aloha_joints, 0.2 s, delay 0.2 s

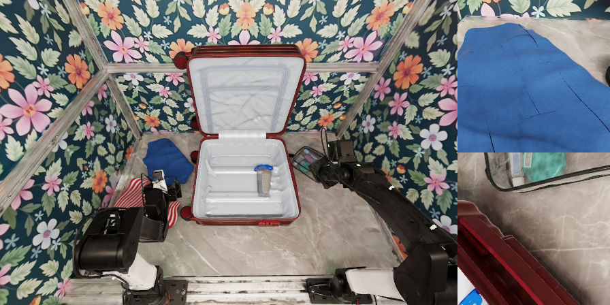R joints 5 81 65 -39 -1 63, 372 -275 168, 56 6 -82, -70 -50 -51, 0. L joints 1 94 16 64 -9 0, 381 334 88, 95 16 -27, 15 -99 -4, 94. Camera -47 62 805, 63 0 -77, -1 -100 0
[0.022, 1.649, 0.281, 1.116, -0.148, 0.001, 1.00, 0.079, 1.422, 1.142, -0.676, -0.022, 1.106, 0.00]

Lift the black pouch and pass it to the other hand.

[0.022, 1.649, 0.281, 1.116, -0.148, 0.001, 1.00, -0.063, 1.288, 0.744, -0.103, -0.076, 1.330, 0.00]
